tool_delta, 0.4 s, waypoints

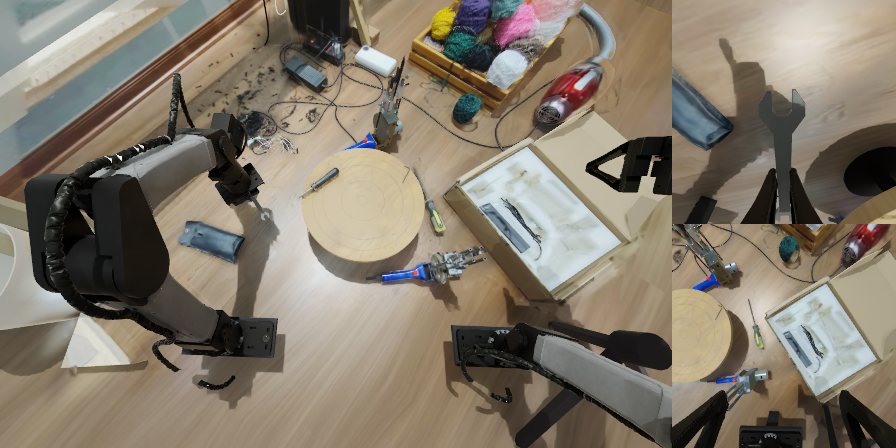R 414 324 187, 1 87 49, 100 0 -1, 93. L -237 620 278, 0 100 4, 81 -2 59, 13. Camera 762, -1 95 31, 100 2 0

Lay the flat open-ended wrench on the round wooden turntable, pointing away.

R500500500 L438527455503495519487
